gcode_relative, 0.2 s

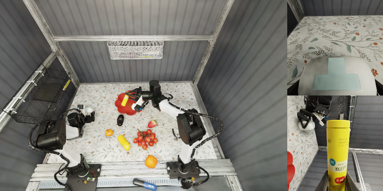R 377 28 273, 10 99 -8, 0 9 100, 25. L 389 369 52, 91 0 -42, 0 -100 0, 92. Camera -129 -63 893, 63 -1 -78, -2 -100 -1

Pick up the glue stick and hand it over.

T1 G91 G1 X-0.1 Y0.6 Z0.3 A0.0 B0.3 C-0.1 S0.0
T2 G91 G1 X0.0 Y0.0 Z0.0 A0.0 B0.0 C0.0 S96.4
